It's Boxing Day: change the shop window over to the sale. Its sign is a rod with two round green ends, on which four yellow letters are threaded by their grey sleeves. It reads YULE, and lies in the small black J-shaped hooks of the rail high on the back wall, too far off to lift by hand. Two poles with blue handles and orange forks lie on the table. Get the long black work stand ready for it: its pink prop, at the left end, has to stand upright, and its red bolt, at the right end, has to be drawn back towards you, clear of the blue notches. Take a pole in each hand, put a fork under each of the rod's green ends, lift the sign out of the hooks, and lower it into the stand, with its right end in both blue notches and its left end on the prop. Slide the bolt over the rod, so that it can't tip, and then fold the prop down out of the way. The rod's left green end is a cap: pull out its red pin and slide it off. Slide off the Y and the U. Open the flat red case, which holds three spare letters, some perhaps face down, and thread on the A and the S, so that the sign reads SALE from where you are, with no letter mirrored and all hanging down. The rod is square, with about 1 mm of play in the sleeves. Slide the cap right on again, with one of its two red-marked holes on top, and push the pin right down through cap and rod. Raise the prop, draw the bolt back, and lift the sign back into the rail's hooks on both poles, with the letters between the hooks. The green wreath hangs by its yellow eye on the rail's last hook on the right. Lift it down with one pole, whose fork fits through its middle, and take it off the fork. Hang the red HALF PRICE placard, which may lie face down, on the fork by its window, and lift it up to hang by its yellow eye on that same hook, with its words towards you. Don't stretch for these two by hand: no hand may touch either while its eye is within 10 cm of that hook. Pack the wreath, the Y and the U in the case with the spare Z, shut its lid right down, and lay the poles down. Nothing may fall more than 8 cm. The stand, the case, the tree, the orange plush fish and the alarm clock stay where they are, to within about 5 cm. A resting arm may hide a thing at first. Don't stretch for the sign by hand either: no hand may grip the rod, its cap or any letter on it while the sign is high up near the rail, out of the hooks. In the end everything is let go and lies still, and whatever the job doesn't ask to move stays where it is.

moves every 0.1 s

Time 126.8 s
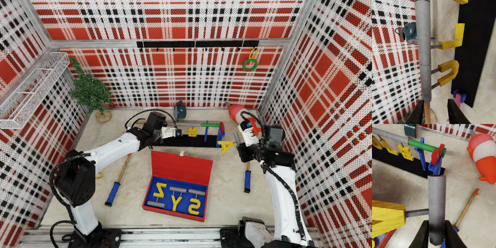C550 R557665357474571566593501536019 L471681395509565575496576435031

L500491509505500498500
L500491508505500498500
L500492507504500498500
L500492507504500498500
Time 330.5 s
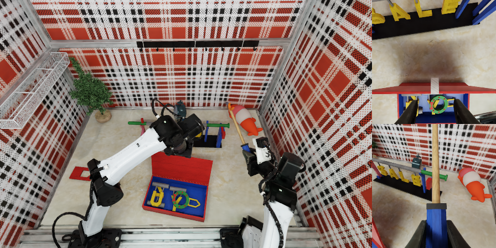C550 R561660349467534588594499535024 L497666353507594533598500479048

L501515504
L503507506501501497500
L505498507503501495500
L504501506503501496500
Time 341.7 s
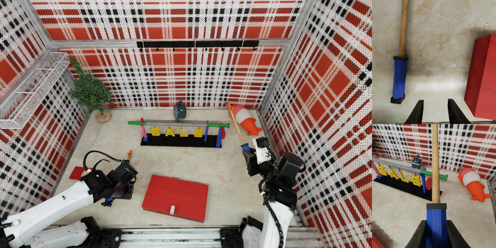C550 R561660349467534588594499535024 L436698325499595531600504491032

L469506521496507501500
L469505522496508501500
L469505523497508500500
L469506524497508500500
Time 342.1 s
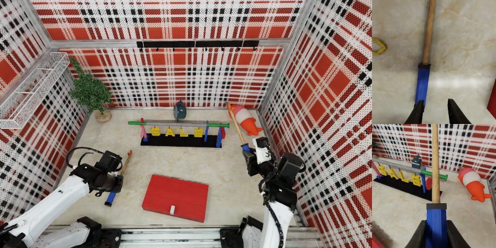C550 R561660349467534588594499535024 L423700331497597526600505492032

L469505525497508500500
L482502520499508500500
L482499523500508499500
L478496527502507499500
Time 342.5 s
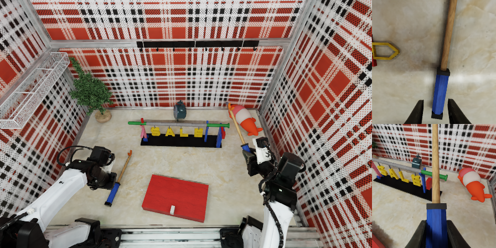C550 R561660349467534588594499535024 L413703335496598519599506489032

L469497532501504500500
L466498533501504500500
L470498531501505500500
L474498529502505500500
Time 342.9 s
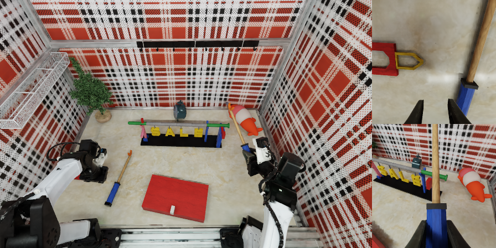C550 R561660349467534588594499535024 L401705342494599515599507491032

L479498525503505500500
L485497521503504500500
L490500518503503499500
L494503517503503499500
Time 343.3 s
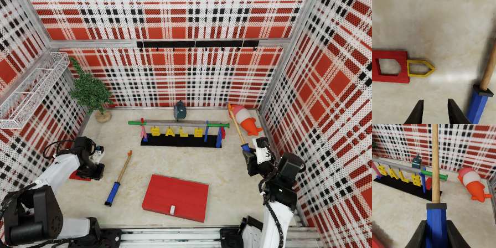C550 R561660349467534588594499535024 L396706345493599514599508488032

L495505515503502499500
L496505515504501499500
L496505514504501499500
L496507512503501498500
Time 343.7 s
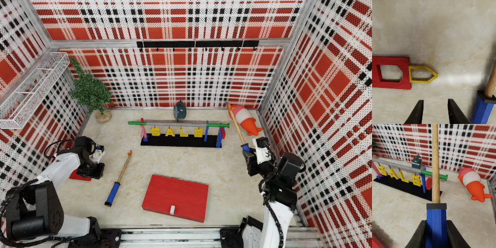C550 R561660349467534588594499535024 L395708347493599515599509487032

L496509510
L498508508
L499505506
L500503506
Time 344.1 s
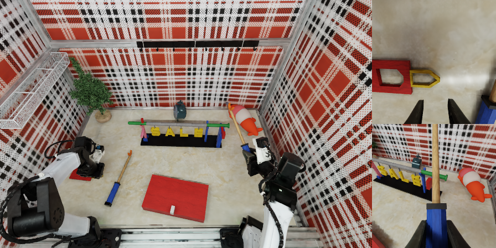C550 R561660349467534588594499535024 L395709348493599515599509487032

L500502505
L500502504
L500502504
L501502503
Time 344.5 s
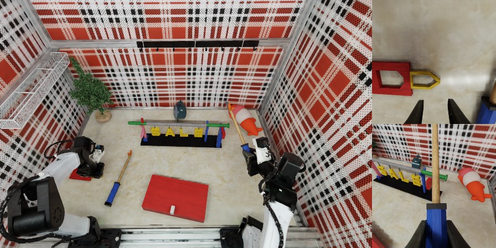C550 R561660349467534588594499535024 L394709349494599516599508487032

L501501503
L501500502
hold
hold
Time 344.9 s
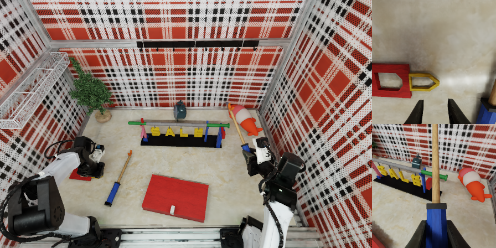C550 R561660349467534588594499535024 L395710350495599517599507487032

hold
L499508502
L499515503
L499517503
L499516503
